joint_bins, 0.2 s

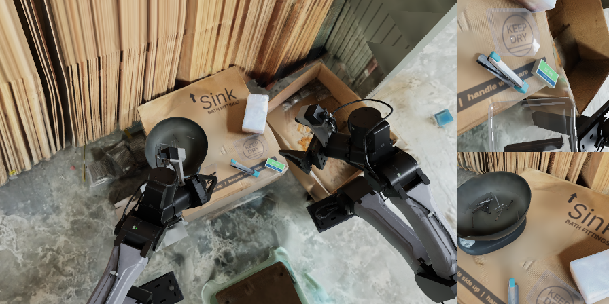R joints 7 31 42 -44 -30 -9, 197 -197 437, 65 59 -48, 60 -79 -15, 92. L joints -46 69 46 -21 23 -48, 194 24 366, 19 -74 -65, -22 -67 70, 37. Camera 34 40 1243, 23 -10 -97, -42 -91 0

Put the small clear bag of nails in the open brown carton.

149 122 102 170 129 136 255 146 132 113 167 157 110 0
